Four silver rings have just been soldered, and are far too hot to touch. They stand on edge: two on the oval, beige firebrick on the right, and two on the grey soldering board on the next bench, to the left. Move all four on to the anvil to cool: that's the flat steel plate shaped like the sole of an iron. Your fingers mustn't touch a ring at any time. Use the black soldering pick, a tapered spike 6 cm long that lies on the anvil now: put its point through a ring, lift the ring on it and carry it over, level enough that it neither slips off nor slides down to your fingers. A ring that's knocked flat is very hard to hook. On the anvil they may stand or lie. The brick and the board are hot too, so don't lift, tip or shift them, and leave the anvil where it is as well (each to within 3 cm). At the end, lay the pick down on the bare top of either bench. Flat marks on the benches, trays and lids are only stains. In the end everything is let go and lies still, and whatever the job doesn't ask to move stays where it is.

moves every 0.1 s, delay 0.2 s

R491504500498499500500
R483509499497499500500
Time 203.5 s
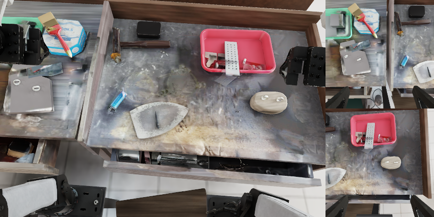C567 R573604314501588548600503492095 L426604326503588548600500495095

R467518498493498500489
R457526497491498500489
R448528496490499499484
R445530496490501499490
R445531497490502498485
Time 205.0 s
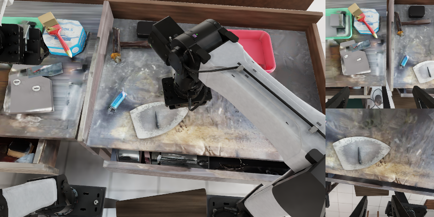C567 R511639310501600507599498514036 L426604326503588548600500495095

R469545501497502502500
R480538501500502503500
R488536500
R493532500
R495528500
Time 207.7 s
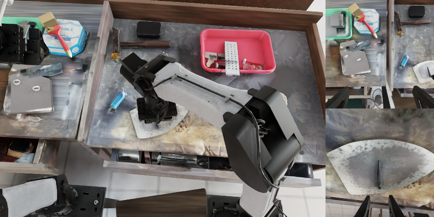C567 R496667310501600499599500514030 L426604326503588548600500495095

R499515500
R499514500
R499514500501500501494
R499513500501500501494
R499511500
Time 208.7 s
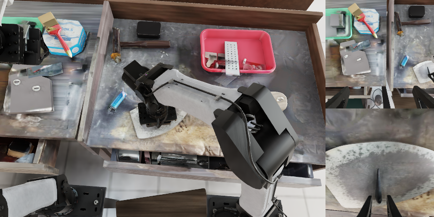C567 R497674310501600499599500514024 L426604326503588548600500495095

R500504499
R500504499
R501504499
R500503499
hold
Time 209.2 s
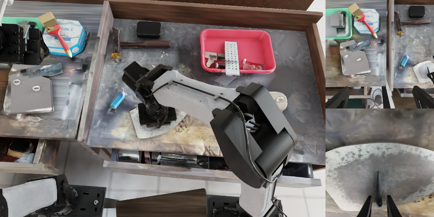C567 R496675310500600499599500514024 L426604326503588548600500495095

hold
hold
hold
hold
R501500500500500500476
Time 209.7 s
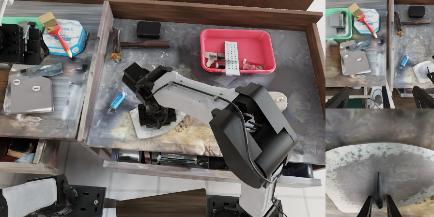C567 R496676309500600499599500514024 L426604326503588548600500495095

R501500500500500500477
R501500500500500500491
R501500500500500500492
R501499500500500500492
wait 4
R499495501502500501492
R498491502503500502492
R497483503505500504492
R495475505506500506492
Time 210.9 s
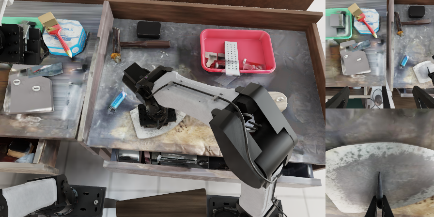C567 R496676309500600499599500514010 L426604326503588548600500495095

R497460506506500504492
R500449506506500502492
R520444505503500500492
R538442505501500498492
R560454502499500497492
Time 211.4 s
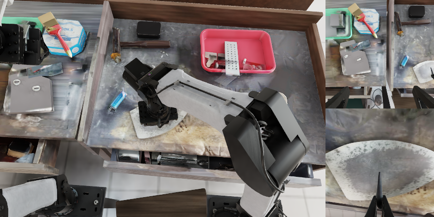C567 R496668310497600502599503514010 L426604326503588548600500495095

R571465502497500497492
R575479499496498498492
R576489494494496498492
R573493494493495498492
R570493495494494499492
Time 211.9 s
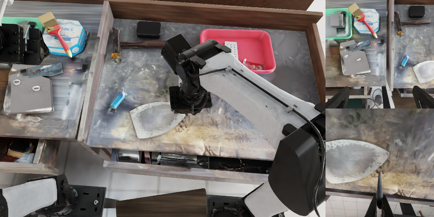C567 R520656312499600500600501507010 L426604326503588548600500495095

R569492496495493500492
R570492495495493501492
R570492495495492501492
R570492495495492500492
R569494496495491500492
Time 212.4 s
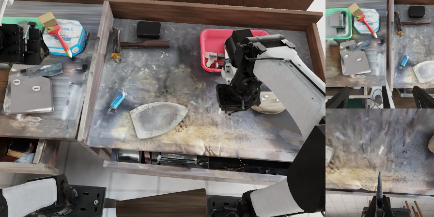C567 R551656312500600491600500503010 L426604326503588548600500495095

R569496499494492499492
R561503502495492499492
R552508501496491498492
R532515501498491498492
R517519505500492497492
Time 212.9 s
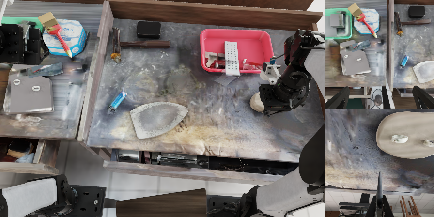C567 R578657311499599484600502502010 L426604326503588548600500495095

R507520509503494498492
R504521509503496499492
R503517510504497499492
R503513510504497499492
R502508507503497499492
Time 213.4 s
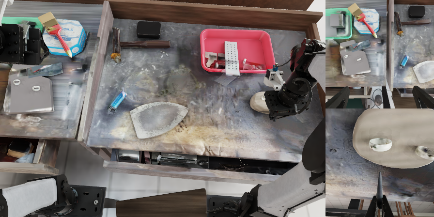C567 R584664311500599484600501507010 L426604326503588548600500495095

R502504506
R502502504
R501501503
hold
hold
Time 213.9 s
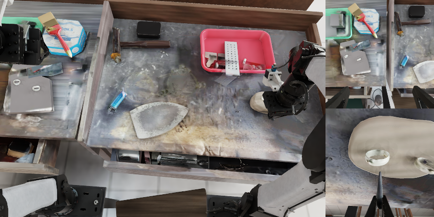C567 R584668313502599487600499508010 L426604326503588548600500495095

hold
hold
R500498501
R500498501
R500498501
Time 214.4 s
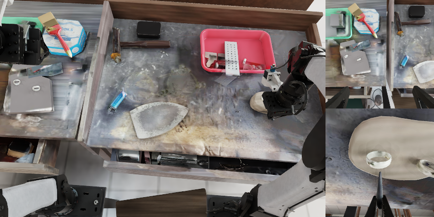C567 R584668313502599487600500509010 L426604326503588548600500495095

R500498501
R499499503501499501492
R498499505502497502492
R498499509504498503492
R498500513506498503492
R498500518508499503492
R498500520510500503492
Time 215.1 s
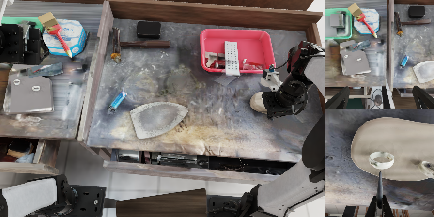C567 R584668314501599487599500512010 L426604326503588548600500495095

R498500522510501503492
R497499522510501504492
R497499522510501504492
R497499523511501504492
R498499518509501503492
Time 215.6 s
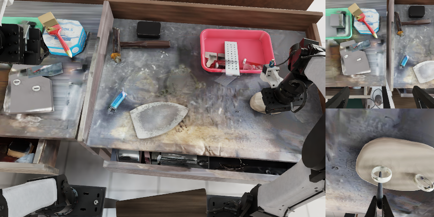C567 R583669319499600495599502512010 L426604326503588548600500495095

R499499513507501502492
R499499509504500502492
R499499506503500502492
R499496506503500501492
R499494506504501501492
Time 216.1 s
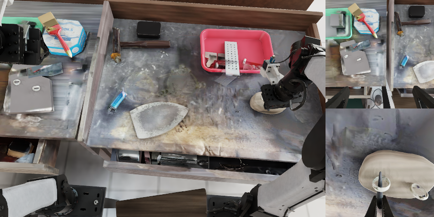C567 R583669322497600501599502512010 L426604326503588548600500495095

R500487507507501500492
R501479509509501499492
R502471510512501498492
R502464510514501497492
R502470508512501498492
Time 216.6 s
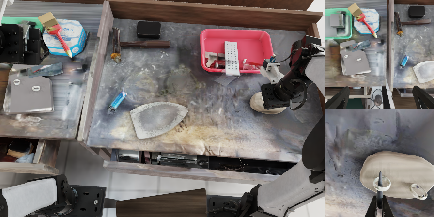C567 R583667323497600503599502513010 L426604326503588548600500495095

R501480506508501499492
R501489505505501500492
R500492504504500500492
R500492504504500500492
R500492504504500500492
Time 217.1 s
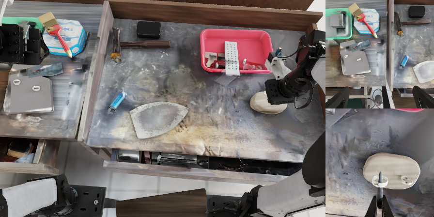C567 R583661324499599511599499513010 L426604326503588548600500495095

R501493504504500500492
R501493504503500499492
R501495503
R501497502
R501499502
hold
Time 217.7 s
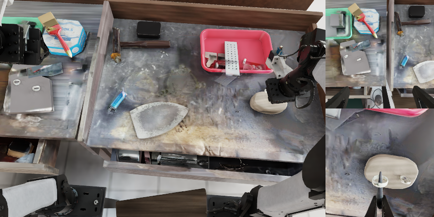C567 R583659325499599514599499513010 L426604326503588548600500495095

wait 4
R493495498501501502492
R484491497502500503492
R465489493502496503492
R447491489501491504492
R433499482498489504492
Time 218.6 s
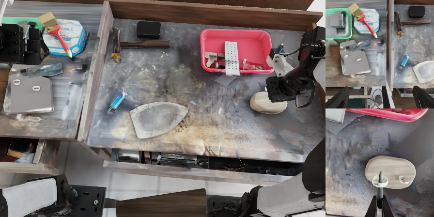C567 R582657326500599517599498514010 L426604326503588548600500495095

R429507477495489504492
R430510476494491503492
R432510477494492502492
R435509477495494501492
R438509478495495500492
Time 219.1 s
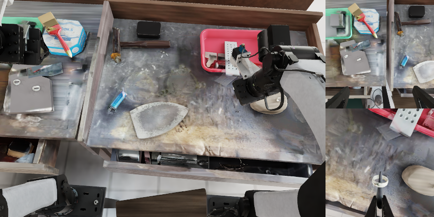C567 R554653323494598520594499534010 L426604326503588548600500495095

R440512478495494499492
R442514480496494498492
R449522483496495498492
R456530488496496497492
R469538494495500496492
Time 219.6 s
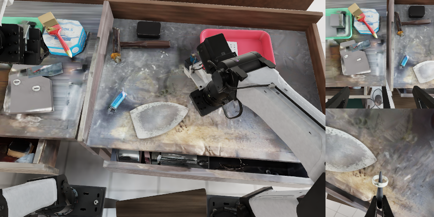C567 R526654315488598517586502551010 L426604326503588548600500495095

R479543496495502496492
R490542498495504496492
R498541497496504496492
R502534497497503496492
R503530496497503496492
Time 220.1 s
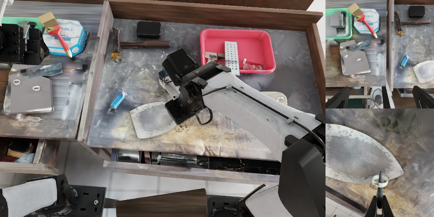C567 R513664313489599512584503554010 L426604326503588548600500495095

R504526496497502497492
R504526495497502497492
R506523494497502496492
R506520493497502496492
R506516493497502496492
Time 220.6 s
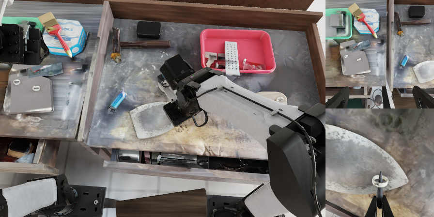C567 R512670314489599512585502553010 L426604326503588548600500495095

R506515492496501496492
R506515492496501496492
R506515491496501496492
R506513492496501497492
R505508494498501498492
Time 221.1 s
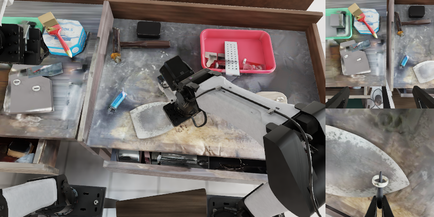C567 R512671315490599513585502553010 L426604326503588548600500495095

R502503499
hold
hold
hold
hold
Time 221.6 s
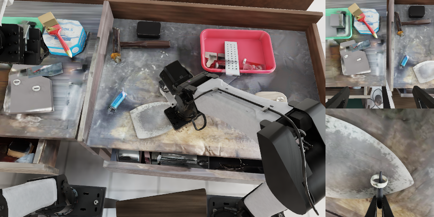C567 R514675312493599510585501552010 L426604326503588548600500495095

hold
R501500498499500500492
R501500496498500499492
R504501492496500498492
R506501488494500497492
R508501485493500497492
R509501483492500496492
R509501483492500496492
R509501482492500496492
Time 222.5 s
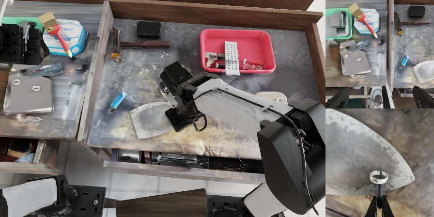C567 R515675311495600507585501552010 L426604326503588548600500495095

R508496483493500497492
R508491485495500498492
R506484488498500500492
R504477491501500502492
R505464494502500502492
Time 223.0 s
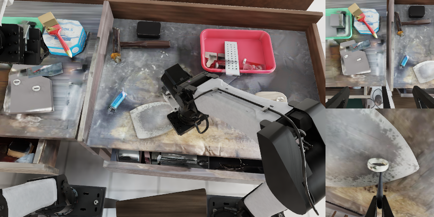C567 R517675307498600501586501552009 L426604326503588548600500495095

R508455495
R526451497499503499492
R541449500498506499492
R561460499495511498492
R569472495492512497492
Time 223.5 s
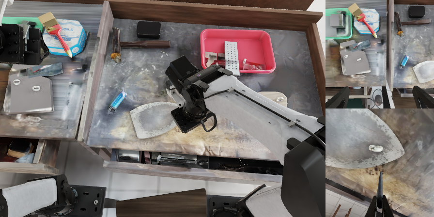C567 R521663307497600503587501549009 L426604326503588548600500495095

R571484493491511497492
R570488494492509498492
R569489496494508499492
R569489498494508499492
R569490500494507499492
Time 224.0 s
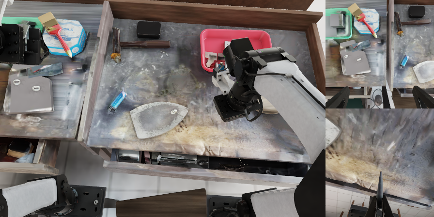C567 R549657308500600495596501527009 L426604326503588548600500495095

R569493501493507499492
R567497499492509500492
R566499498491510500492
R555504498493506500492
R546508497494502500492
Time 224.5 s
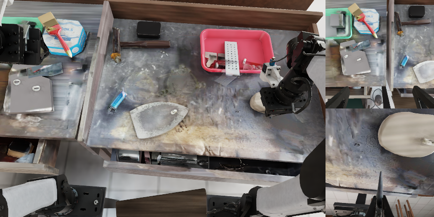C567 R579656310500599489600500506009 L426604326503588548600500495095

R526515497496498500492
R513519500499496500492
R504519505502496500492
R501520504503497501492
R500517505502497501492
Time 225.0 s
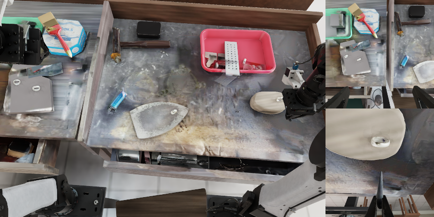C567 R594662310500599484600499499009 L426604326503588548600500495095

R500515505502498501492
R499509503
R499505500
R498502499
R497501498499498502492
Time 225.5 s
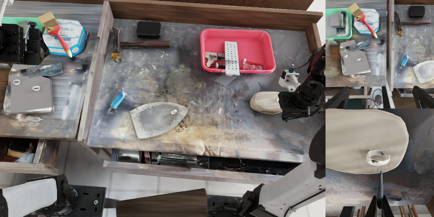C567 R595667312502599487600498499009 L426604326503588548600500495095

R497501497498498502492
R497501496498498502492
R497501497499499502492
R497500497
R497500497
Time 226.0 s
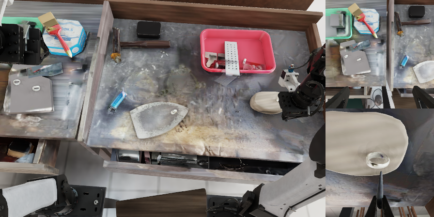C567 R595667312502599488600498501009 L426604326503588548600500495095

R498500498
R499500499
R499499499
hold
hold
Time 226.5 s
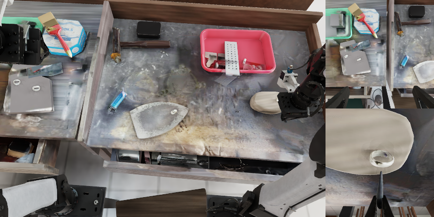C567 R594668312501599487600499501009 L426604326503588548600500495095

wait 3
R500500503501500500492
R499500504502499501492
R499500509504499501492
R500501513506500501492
R501501518508500501492
R502501521510500501492
R503501523511500500492
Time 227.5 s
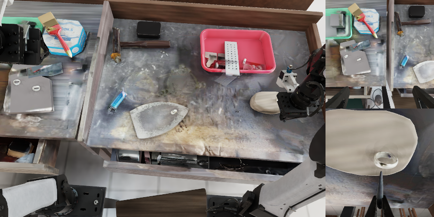C567 R593668313499599488600501501009 L426604326503588548600500495095

R503500524511500500492
R503500524511500500492
R503499524511500500492
R503499519509500500492
R503499515507500499492
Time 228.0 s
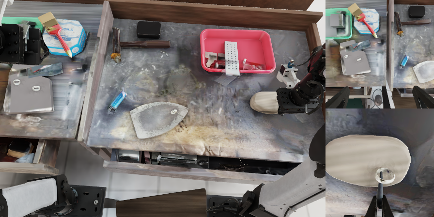C567 R593668317497600497600503501009 L426604326503588548600500495095

R503499511505500499492
R503499509504500499492
R503497508504500499492
R503495508505500498492
R504487509507500497492
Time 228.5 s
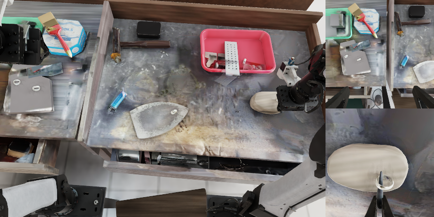C567 R593668320496600502600504501009 L426604326503588548600500495095

R504480509508500496492
R504471509511500495492
R505466510512500494492
R504473508510500495492
R503483506507500497492
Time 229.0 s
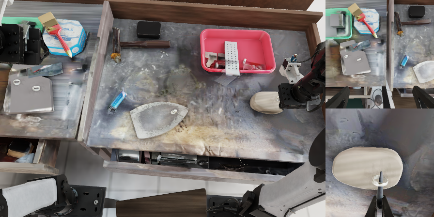C567 R594664322499600507600501501009 L426604326503588548600500495095

R502491505504500498492
R502494505503500499492
R502494505503500499492
R502494505503500498492
R502494505503500498492
R502494504503500498492
R503495504503500499492
R502496503
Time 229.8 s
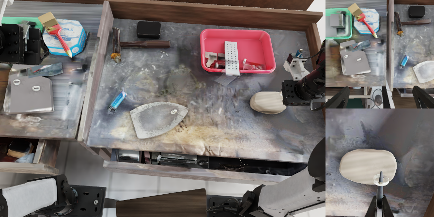C567 R594660323501599512600499501009 L426604326503588548600500495095

R501499502
R500499502
hold
hold
hold
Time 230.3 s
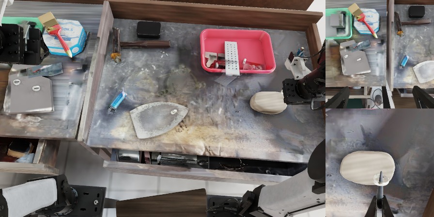C567 R594659323502599514600498501009 L426604326503588548600500495095

R493495500502500501492
R485490500503499503492
R467489498503495503492
R450492495501491504492
R435500490498488504492
R431505487496488504492
R432507485495490503492
